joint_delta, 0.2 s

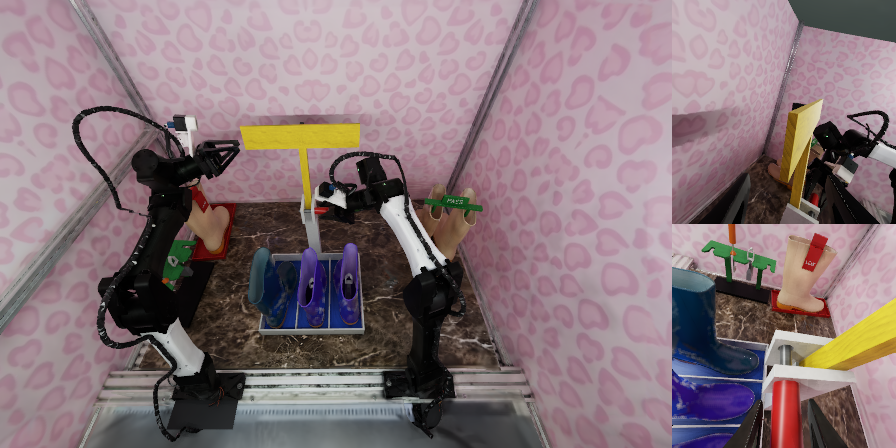R joints 19 111 120 -59 -49 -60, 405 -36 313, 15 86 -49, 96 -1 26, 36. L joints 5 104 104 33 68 -47, 460 183 502, 39 -90 20, -90 -33 28, 55. Camera -112 -82 889, 63 1 -78, -1 -100 -2

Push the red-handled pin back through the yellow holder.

R501492494508502502499 L500501498502504501499
